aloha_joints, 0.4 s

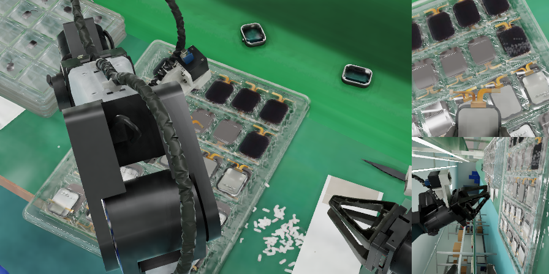R joints 17 109 20 84 -66 80, 254 81 121, 13 99 -3, 7 -4 -100, 24. L joints 51 88 52 -37 34 66, 266 331 92, 58 -18 -79, -34 -94 -3, 33. Camera -201 -10 864, 50 31 -81, 53 -85 0
[0.884, 1.542, 0.906, -0.651, 0.593, 1.151, 0.36, 0.296, 1.907, 0.342, 1.473, -1.147, 1.404, 0.25]

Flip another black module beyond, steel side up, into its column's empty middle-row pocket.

[0.915, 1.592, 0.845, -0.363, 0.485, 0.853, 0.25, 0.296, 1.907, 0.342, 1.473, -1.147, 1.404, 0.26]
